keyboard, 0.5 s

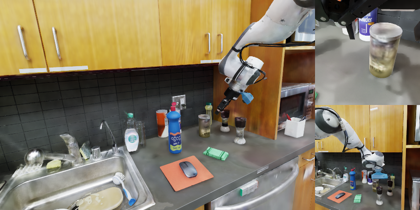R 348 265 890, -44 84 31, 61 2 79, 87. Camera 441, -2 21 98, 100 8 0

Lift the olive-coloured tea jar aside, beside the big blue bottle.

> a7 f5 w7 q2 j1 x1
